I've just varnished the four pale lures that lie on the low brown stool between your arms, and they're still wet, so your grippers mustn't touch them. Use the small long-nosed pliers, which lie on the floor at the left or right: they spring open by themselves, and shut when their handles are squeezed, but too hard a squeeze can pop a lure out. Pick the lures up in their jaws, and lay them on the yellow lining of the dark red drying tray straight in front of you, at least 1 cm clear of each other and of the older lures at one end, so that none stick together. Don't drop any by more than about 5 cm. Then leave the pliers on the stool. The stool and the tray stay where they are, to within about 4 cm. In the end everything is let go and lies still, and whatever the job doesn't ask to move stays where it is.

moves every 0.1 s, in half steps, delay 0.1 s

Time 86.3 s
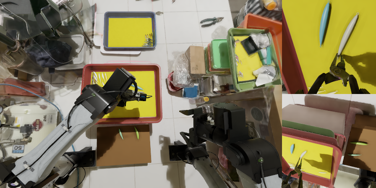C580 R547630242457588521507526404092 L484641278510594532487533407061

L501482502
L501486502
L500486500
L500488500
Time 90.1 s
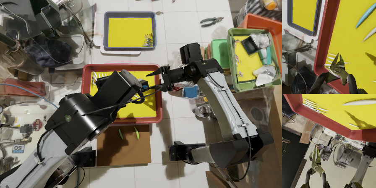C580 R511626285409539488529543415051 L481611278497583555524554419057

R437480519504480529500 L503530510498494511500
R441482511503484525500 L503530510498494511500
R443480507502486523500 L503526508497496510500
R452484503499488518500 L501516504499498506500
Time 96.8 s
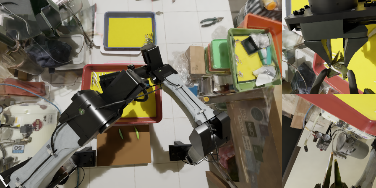C580 R477631284407524474535545418023 L481615279491583554524555420071

R502480493
R502480493
R501480494 L497510502499494498500
R502480493 L495516504499490496500
R501480494 L495516504496488495500
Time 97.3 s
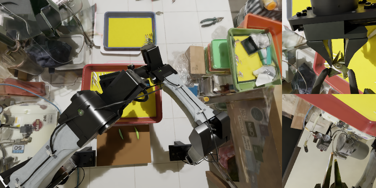C580 R477631284407523473535545418024 L482614279492583555525555420071

R501482494 L491522504496486495500
R502482496 L489526505496484495500
R502484496 L489532505495484494500
R500488497 L489530505495486496500
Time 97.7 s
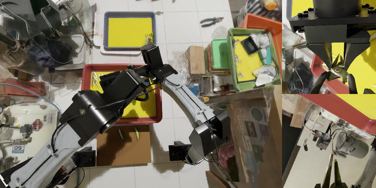C580 R477629284406522473535546418024 L482616280493583555531554422071

R502494499 L487524502495488496500
L485518503498488497500
L484520505496488498500
L484516505498488497500
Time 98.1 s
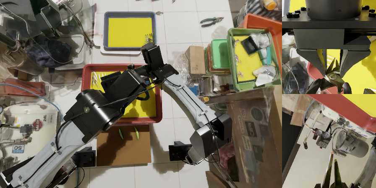C580 R477628283406522473535547419024 L483618280492584554534553422071

L484514505499490498500
L485514503497492500500
L485510503497494500500
L485510503497494500500
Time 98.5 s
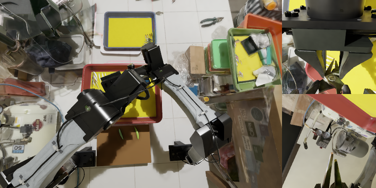C580 R477628283406522473535547419024 L483618280492584553535552423071

L485508503498494501500
L487508502
L493504500
L494500499
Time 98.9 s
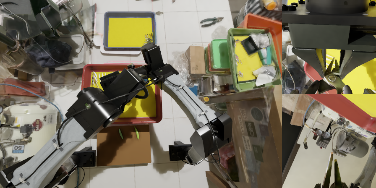C580 R477628283406522473535547419024 L481620280490585552537551423071

L497496500
L497494500
L497494500
L497494500
L497494500
L497494500
L497494500
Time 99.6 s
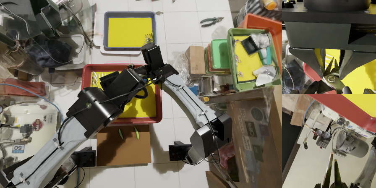C580 R477628283406522473535547419024 L481620280490585552537551423071

L500496500
L498498501
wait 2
L496500505
L493502510
L494502509
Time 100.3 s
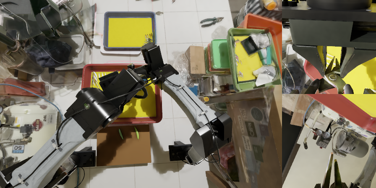C580 R477628283406522473535547419024 L481620281491585552538552423071

L496502505498502501493
L500502500498502501493
L502502499498502501495
hold
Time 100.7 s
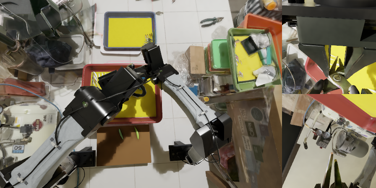C580 R477628283406522473535547419024 L480620282490584553538552424065

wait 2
L500502500500502500489
L502502499500502500489
L502502499500502500494
hold
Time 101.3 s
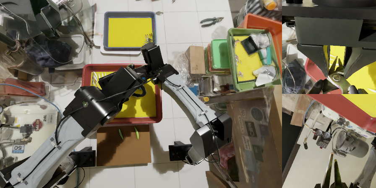C580 R477628283406522473535546419024 L480620281490585552538552423057

hold
hold
L500500500500500500506
hold
